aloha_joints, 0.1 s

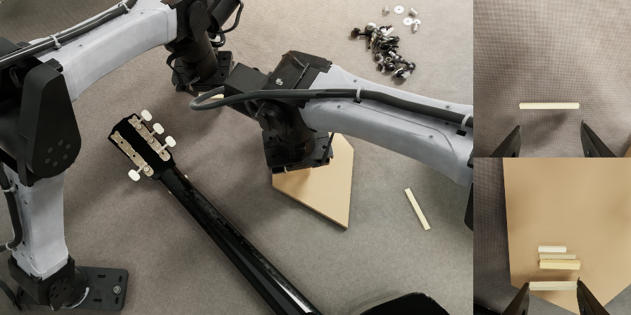R joints 61 141 124 -76 -2 48, 223 10 40, -7 -1 -100, 21 -98 0, 44. L joints -31 130 104 -65 1 -29, 369 176 36, -2 1 -100, -3 -100 0, 56. Camera 8 -6 706, 32 17 -93, 7 -98 -16
[-0.543, 2.272, 1.818, -1.141, 0.013, -0.511, 0.61, 1.056, 2.460, 2.172, -1.333, -0.040, 0.845, 0.48]

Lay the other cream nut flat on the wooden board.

[-0.543, 2.272, 1.818, -1.141, 0.013, -0.511, 0.61, 1.066, 2.451, 2.165, -1.318, 0.002, 0.880, 0.41]
